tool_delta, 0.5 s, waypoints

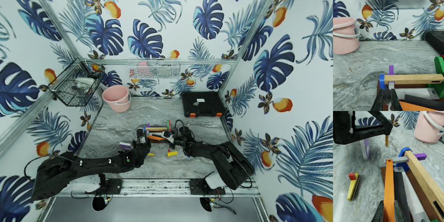R -23 708 321, -89 36 26, 24 -10 97, 14. L -142 645 332, 0 23 97, 100 0 0, 12. Camera 808, 0 78 63, 100 0 0

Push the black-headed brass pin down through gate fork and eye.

R494498505499504500486 L500501500500500500488
